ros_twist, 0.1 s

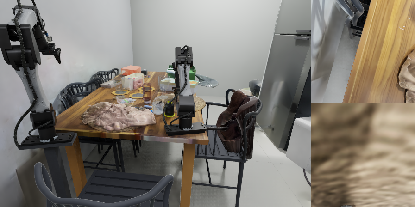R 371 -385 19, -34 6 -94, -18 -98 0, 33. L 270 347 314, 46 -1 -89, 0 -100 2, 93. Camera -727 -57 451, 92 -14 -37, -15 -99 0

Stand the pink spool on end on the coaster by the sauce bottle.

right_twist: {linear: {x: 0.000, y: 0.000, z: 0.000}, angular: {x: 0.02, y: -0.01, z: 0.04}}
right_gripper: {position: 0.028}
left_twist: {linear: {x: 0.000, y: 0.000, z: 0.000}, angular: {x: 0.00, y: 0.00, z: 0.00}}
left_gripper: {position: 0.093}
